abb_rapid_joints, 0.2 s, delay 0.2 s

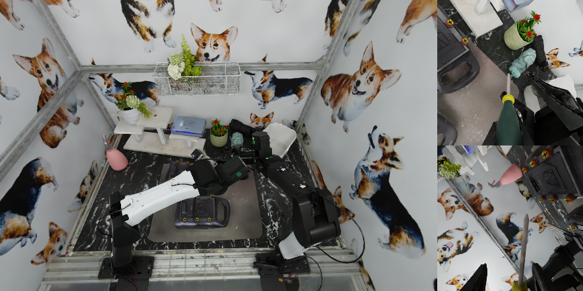R joints 12 89 62 -3 -63 94, 348 -70 237, 17 96 -23, -56 -10 -82, 44. L joints -66 113 117 -66 -45 -102, 290 -62 265, 78 -2 -62, 45 -67 59, 19. Camera -127 -58 880, 65 -1 -76, -2 -100 -1
T_ROB_R: MoveAbsJ [12.4,89.4,62.0,-3.5,-63.4,94.0], vmax, fine, tool0;
T_ROB_R: g_MoveTo 44.3;
T_ROB_L: MoveAbsJ [-65.8,112.6,116.9,-65.9,-44.7,-101.6], vmax, fine, tool0;
T_ROB_L: g_MoveTo 19.3;

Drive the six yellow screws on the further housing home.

T_ROB_R: MoveAbsJ [8.2,88.2,63.0,-13.0,-66.3,88.8], vmax, fine, tool0;
T_ROB_R: g_MoveTo 45.5;
T_ROB_L: MoveAbsJ [-66.0,112.4,116.4,-64.6,-45.8,-101.4], vmax, fine, tool0;
T_ROB_L: g_MoveTo 0.0;
